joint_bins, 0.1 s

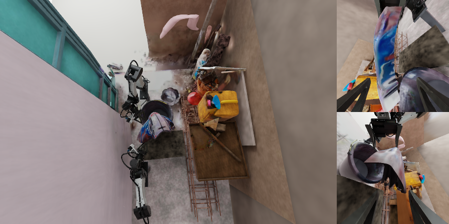R joints 101 27 4 10 31 -60, 35 -140 479, 34 92 -18, 43 2 90, 60. L joints -113 85 21 41 -57 45, 12 57 449, 59 -78 -21, -46 -11 -88, 94. Camera 225 -166 1711, 1 23 -97, 100 -3 0

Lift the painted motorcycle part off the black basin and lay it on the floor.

122 145 130 144 122 127 162 134 138 131 140 133 133 255
